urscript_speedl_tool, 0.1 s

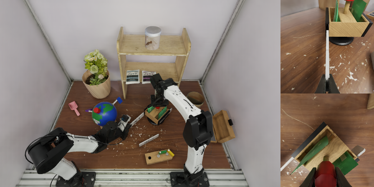R 111 730 509, -1 97 24, 100 0 3, 30. L -69 810 408, 63 44 64, 72 -1 -70, 6. Camera 883, 0 77 64, 100 0 0

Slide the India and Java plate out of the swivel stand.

speedl(in_tool([0.020, -0.001, -0.022, 0.03, 0.09, 0.06]), a=5) # right
rq_move(217) # right
speedl(in_tool([-0.007, 0.002, -0.010, 0.00, 0.00, 0.00]), a=5) # left
rq_move(255) # left
